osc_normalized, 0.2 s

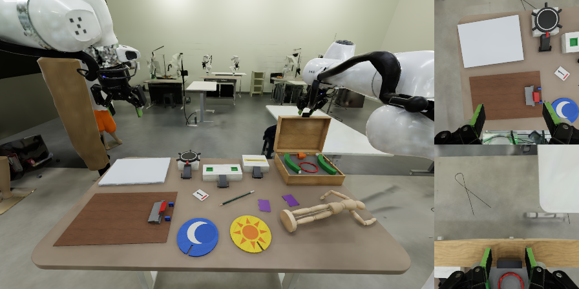R 807 -451 283, 43 1 -90, 2 -100 0, 50. L 477 312 363, 26 1 -97, 2 -100 0, 82. Camera -87 5 555, 89 0 -46, 1 -100 1

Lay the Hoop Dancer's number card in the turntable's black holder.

[-0.020, 0.000, 0.059, -0.001, -0.001, 0.005, -0.30, 0.000, 0.000, 0.000, 0.000, 0.000, 0.000, -0.99]
